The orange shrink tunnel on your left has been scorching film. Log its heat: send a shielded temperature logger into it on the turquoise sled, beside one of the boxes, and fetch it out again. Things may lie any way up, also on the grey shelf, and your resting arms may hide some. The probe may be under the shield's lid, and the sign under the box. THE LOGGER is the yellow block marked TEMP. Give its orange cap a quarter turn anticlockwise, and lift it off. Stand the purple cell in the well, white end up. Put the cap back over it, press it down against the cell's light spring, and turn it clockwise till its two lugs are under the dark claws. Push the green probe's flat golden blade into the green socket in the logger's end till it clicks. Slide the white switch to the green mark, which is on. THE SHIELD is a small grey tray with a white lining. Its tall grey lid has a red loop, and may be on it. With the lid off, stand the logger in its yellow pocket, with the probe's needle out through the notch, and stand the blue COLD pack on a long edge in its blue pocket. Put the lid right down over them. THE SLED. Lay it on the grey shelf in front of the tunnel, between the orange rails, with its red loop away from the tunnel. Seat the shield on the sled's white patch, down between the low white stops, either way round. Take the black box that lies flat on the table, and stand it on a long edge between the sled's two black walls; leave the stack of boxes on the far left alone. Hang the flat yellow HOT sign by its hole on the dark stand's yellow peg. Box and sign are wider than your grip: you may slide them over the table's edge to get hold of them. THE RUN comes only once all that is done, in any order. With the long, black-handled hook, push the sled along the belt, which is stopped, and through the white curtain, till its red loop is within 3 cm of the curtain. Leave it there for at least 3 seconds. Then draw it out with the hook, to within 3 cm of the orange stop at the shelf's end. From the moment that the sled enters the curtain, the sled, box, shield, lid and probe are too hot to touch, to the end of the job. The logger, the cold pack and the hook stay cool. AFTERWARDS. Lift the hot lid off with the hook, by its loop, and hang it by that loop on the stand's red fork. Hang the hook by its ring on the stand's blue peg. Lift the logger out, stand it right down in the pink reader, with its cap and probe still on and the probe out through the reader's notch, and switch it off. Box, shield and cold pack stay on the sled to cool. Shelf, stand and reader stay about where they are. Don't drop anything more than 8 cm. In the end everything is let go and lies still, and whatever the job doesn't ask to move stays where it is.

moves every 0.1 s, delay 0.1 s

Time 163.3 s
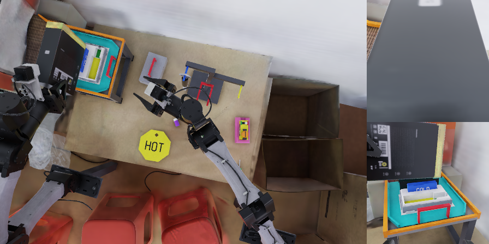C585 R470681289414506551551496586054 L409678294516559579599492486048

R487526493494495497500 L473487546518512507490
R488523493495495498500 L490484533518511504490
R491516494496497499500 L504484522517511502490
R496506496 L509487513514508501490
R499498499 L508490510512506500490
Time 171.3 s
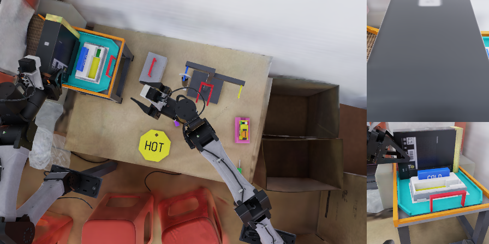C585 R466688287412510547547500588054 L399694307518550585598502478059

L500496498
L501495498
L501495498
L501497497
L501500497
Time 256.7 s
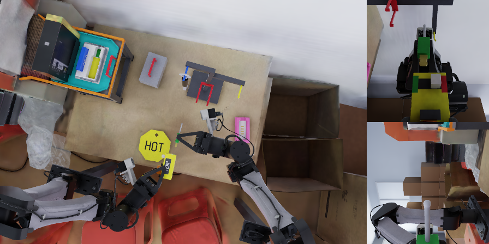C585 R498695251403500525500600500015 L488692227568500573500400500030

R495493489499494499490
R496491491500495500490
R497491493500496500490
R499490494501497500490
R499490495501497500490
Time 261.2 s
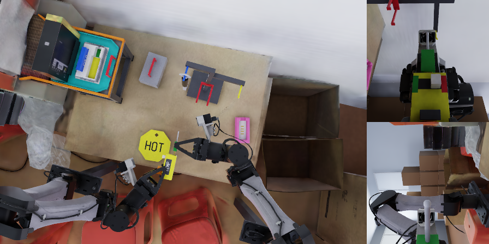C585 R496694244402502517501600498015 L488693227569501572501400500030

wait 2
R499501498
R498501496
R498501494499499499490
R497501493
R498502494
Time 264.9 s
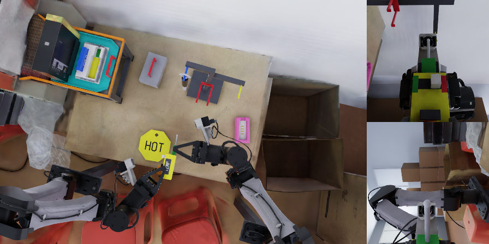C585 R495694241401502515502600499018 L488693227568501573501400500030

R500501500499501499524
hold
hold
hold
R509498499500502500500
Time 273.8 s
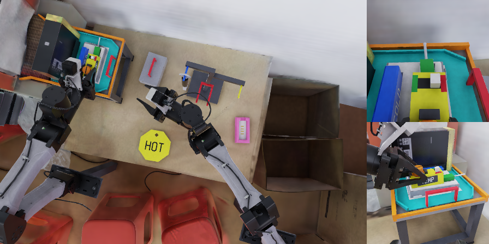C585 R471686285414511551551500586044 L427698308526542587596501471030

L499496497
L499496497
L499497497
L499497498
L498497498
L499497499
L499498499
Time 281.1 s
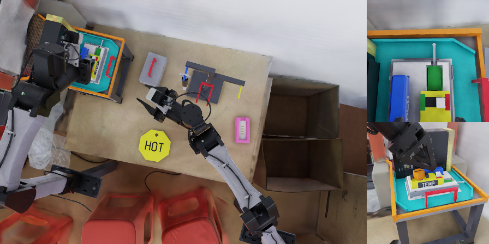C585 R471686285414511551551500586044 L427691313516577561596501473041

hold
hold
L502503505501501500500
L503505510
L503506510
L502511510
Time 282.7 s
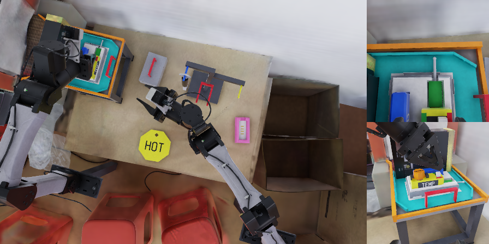C585 R471686285414511551551500586044 L427692317518575564596500472041

L501518503496500501500
L501518503496500501500
L501516502496500501500
L500511501
L500505500
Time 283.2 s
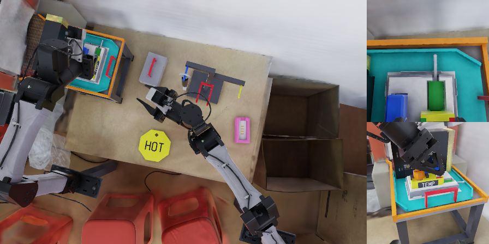C585 R471686285414511551551500586044 L428696318518577562596501472041

hold
hold
L500500499500500500495
L499500500500500500495
L499500500500500500492
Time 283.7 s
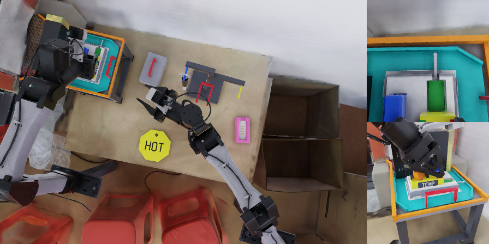C585 R471686285414511551551500586045 L428697318517577561596500472039

L500499500500500500492
L500499500500500500492
L500499500500500500492
L499499500500500500492
L499499500500500500492
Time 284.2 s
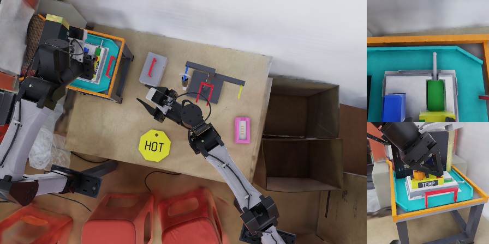C585 R471686285414511551551500586045 L428697318518578561596500472025

L499499500500500500492
L499499500500499501492
L499499500500500501492
L499499500500499501495
hold
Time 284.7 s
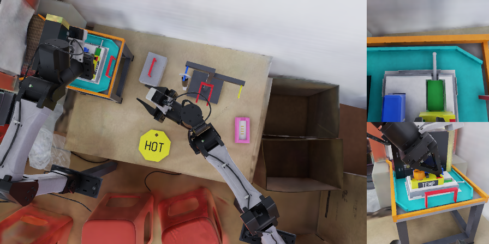C585 R471686285414511551551500586045 L428697318518578561596500471011

hold
hold
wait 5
L500499500500500500521
L500499500500500500521
L500499500500500500512
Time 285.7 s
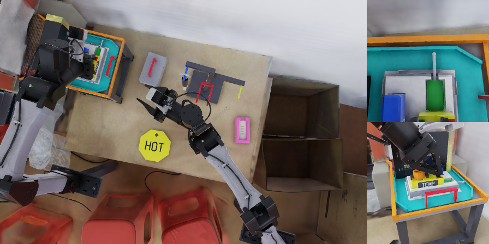C585 R471686285414511551551500586045 L428697318518577561596500471024

hold
hold
hold
L498497493499500500512
L496494488498500501512
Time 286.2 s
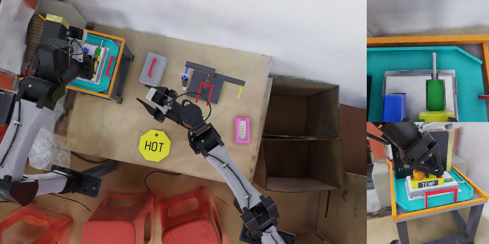C585 R471686285414511551551500586045 L428696318518578560596500472032

L496492485497500501507
L496490486
L496481486501500500500
L496472485504500499500
L496473487504500499500
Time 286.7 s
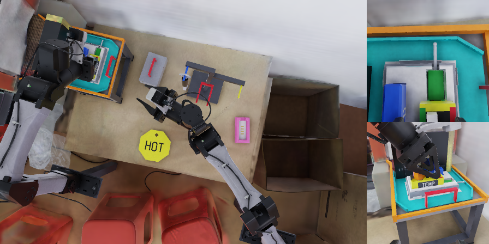C585 R471686285414511551551500586045 L427697315517580557596500472041

L497474490505500498500
L498479493505500498500
L498485494504500499500
L498486494503500499500
L498486494503500499500
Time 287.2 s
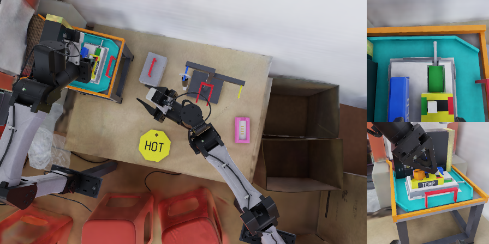C585 R471686285414511551551500586045 L426693314517579558596501472041

L498487495503500499500
L499491496
L500497498
L500503500
L500505501
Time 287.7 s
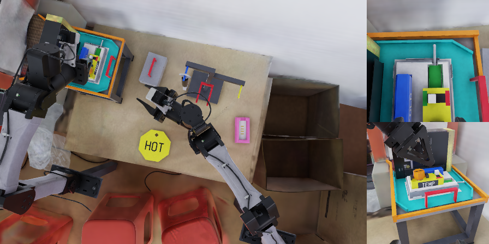C585 R471686285414511551551500586045 L426689312518577561596500472041

L500505501
L501505500
L501505500
L500504501
L500504501
L500504501
L501504500
R521494491499500499500 L496496499498497501500
R543487481497500498500 L491489497496493501500
R549472483499501499500 L517476508501493499493
R547454492504502502500 L545465521508493497493
R531467501504502502500 L571469521514495494495
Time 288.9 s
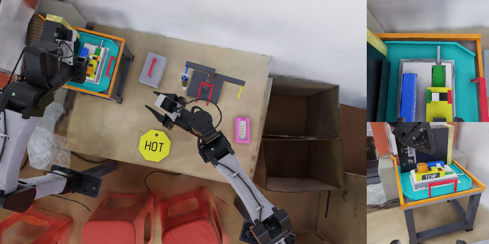C585 R480680280415512551552501586045 L427684313515577563597501476037

R515498501 L581478516517496491500
R504521501496498497500 L573489507520495487500
R501528502495498497500 L568492505524494484500
R500528502495498497500 L558506501523496483500
R500528502496498497500 L551506497523497482500
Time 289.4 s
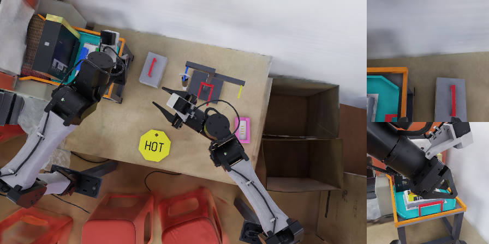C585 R485669279416507554554498584045 L459686313521566572596499472035

R500522502497499497500 L542517495518501484500
R501517503498499498500 L537527493513504487500
R501513504 L523540498504506495500
R501511504 L512551504496506501500
R501510504 L506547519493504504500
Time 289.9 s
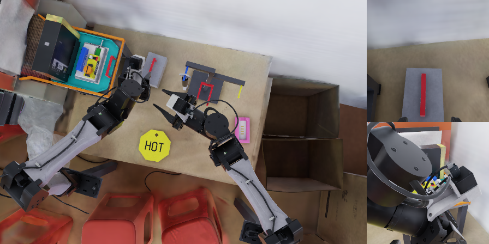C585 R485672279415509552552499585045 L471707306527561575594498467035

R500508503 L503548526490504505500
R499503502 L502533523494503502500
L506514517498503499500
R500497500 L508507506500504498500
R500497500 L509509503500504498500
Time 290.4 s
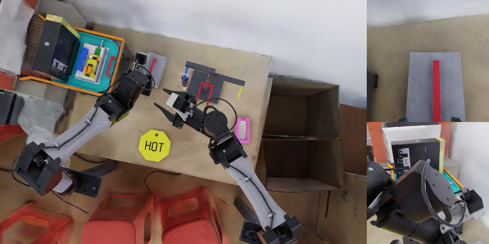C585 R486676280415511552552500585045 L469723312522570568595502467035

R500496500 L509509504500504498500
R500497500 L508508504500503498500
R500497500 L507507503500503498500
R500497500 L507505503501503498500
R500497500 L507505503501503498500
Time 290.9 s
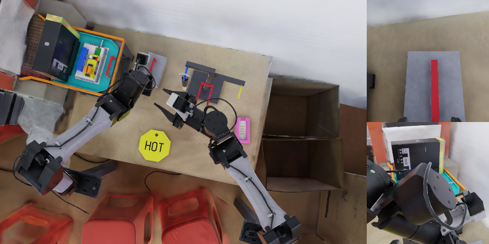C585 R486676280415511552552500585045 L469724312523570568594502467035

R500497500 L507505503501503498500
R500497500 L506505502
R500497500 L503504501
R500497500 L501502501
R500497500
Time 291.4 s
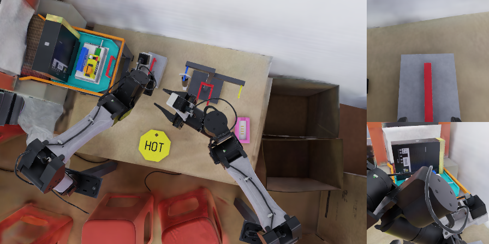C585 R486676280415511552552500585045 L471725312525569568593501464035

R500497500
R500497500
R500497500
R500497500
R500497500
R500497500
R500497500
R500497500 L501507504499499500500
R500497500 L502512509498499501500
R500497500 L502510509
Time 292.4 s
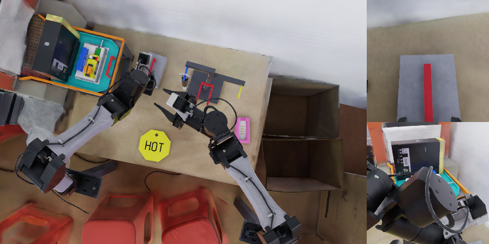C585 R486676280415511552552500585045 L471727313525570567593501464035

R500497500 L505505512
R500497500 L508494514502499498500
R500498500 L511491515502499497500
R500498500 L510491514502499497500
R500498500 L508490511502499498500
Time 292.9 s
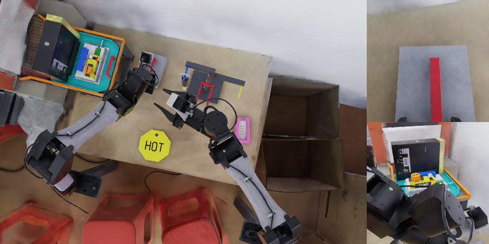C585 R485675280415511552552500585045 L471734315522573565594502465035

L507491511
L508492511
L508493512
L507493511
L507490510502500498500
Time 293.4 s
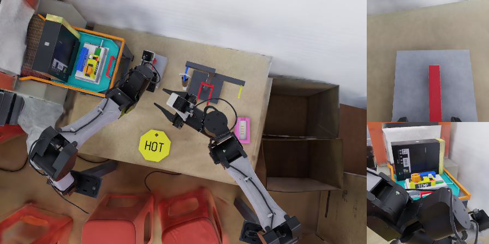C585 R485675280415511552552500585045 L471736317522573564594503466035

L507487509502500497500
L508485508503500497500
L507486507502500497500
L507487506502500498500
L507487507502500498500
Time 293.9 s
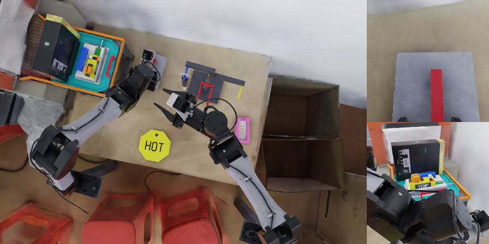C585 R485675280415511552552500585045 L472736318522573565594502466035

L505490505
L502496501
L499502498
L499502498
L499502498
L499502498
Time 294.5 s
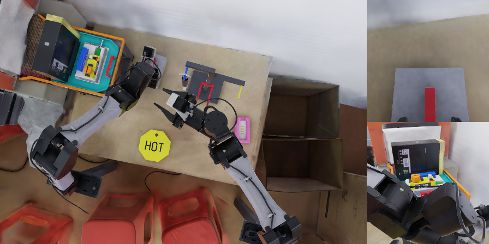C585 R485675280415511552552500585045 L473733320523571566594501466035

L499502498
hold
hold
L500500500500500500466
L500500500500500500466
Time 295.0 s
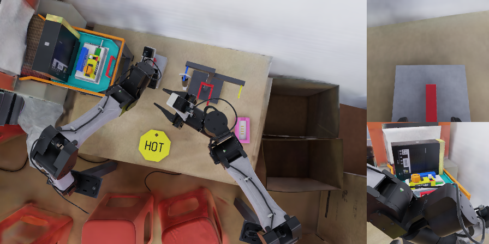C585 R485675280415511552552500585045 L473733319523572566594501466025

L500500500500500500486
L501500500500500500494
L500500500501500500494
L500499500501500500494
L501500500
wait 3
L500488497499501500493
L499475494497502502493
L504453493499505500493
L509431493503507497493
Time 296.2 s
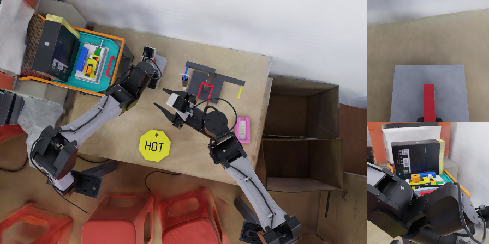C585 R485675280415511552552500585045 L473733319522574564594502465008

L511410493509506492493
L511393494513505489493
L508382494517502486493
L506381493518501485493
L497388490519497485493
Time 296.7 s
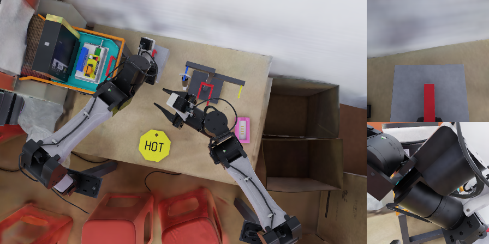C585 R485675280415511552552500585045 L477707319531565569592497462008

L490394488519494484493
L477399484520490485493
L467399483521486485493
L451410479520483488493
L439426475518481492493
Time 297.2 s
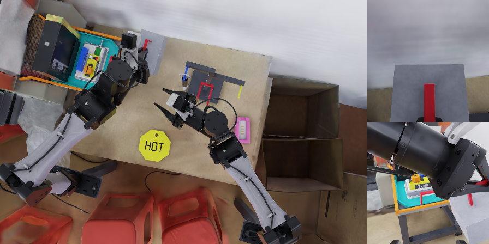C585 R485675280415511552552500585045 L474676315535547581593491465008

L430454474510484499493
L427473477503487505493
L422493484492493510493
L415509490483496515493
L422519494475503515493
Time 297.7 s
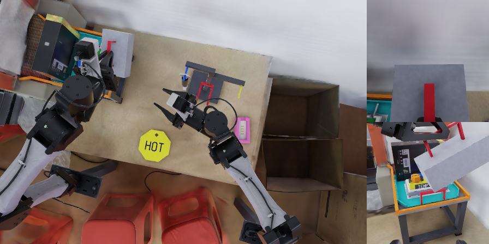C585 R485675280415511552552500585045 L450663309522543588597495478008

L437518493472509513493
L456507501477511508493
L469508510480511506493
L487513508486509504493
L498513503492508502493
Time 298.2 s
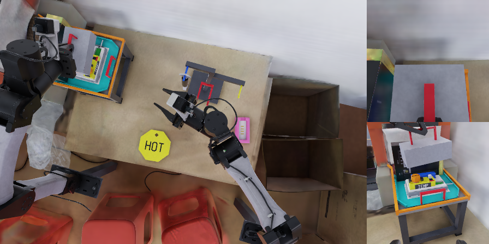C585 R485675280415511552552500585045 L424667316515567573598501479008

L504512496495506501493
L504508498497504500493
L504507498498503500493
L503506498498503500493
L502502497
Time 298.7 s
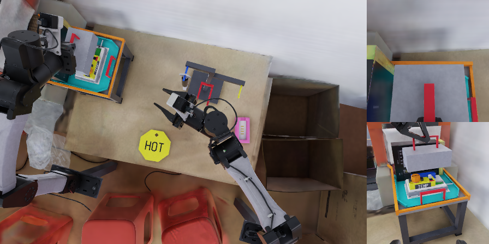C585 R485675280415511552552500585045 L424671317517571568597501475008

L501501496
L501501496
L501501496
L501501496
L500501497
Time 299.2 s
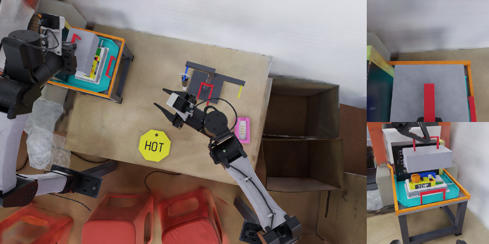C585 R485675280415511552552500585045 L425671317518572567596501473008

L499501497
L499500497
L499499498
L499497498
L499496499
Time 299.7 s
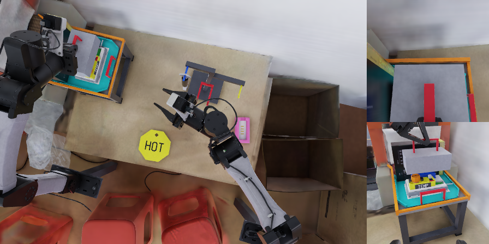C585 R485675280415511552552500585045 L425672316518573566596501473008

L499496499
L499498500503499500493
L500499501504499500493
L500500503505499499493
L502493507508499498493
L502495509510499498493
L502498508510499498493
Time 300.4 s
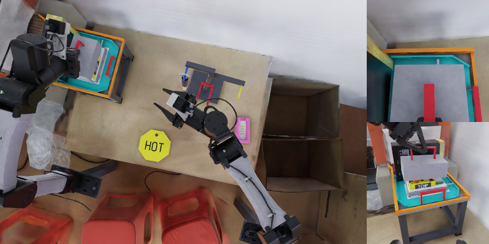C585 R485675280415511552552500585045 L425678315518575564596501473008

L502497508509499498493
L502495509508499498493
L502492509508499498493
L501493507507499499493
L501493505507499499493
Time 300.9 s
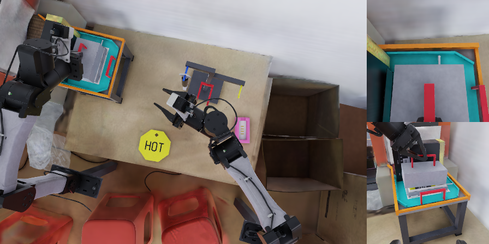C585 R485675280415511552552500585045 L424684315518575564596501473008

L501492505507499499493
L500493505506499499493
L500496505505499499493
L500496505504499499493
L501496504504499500493
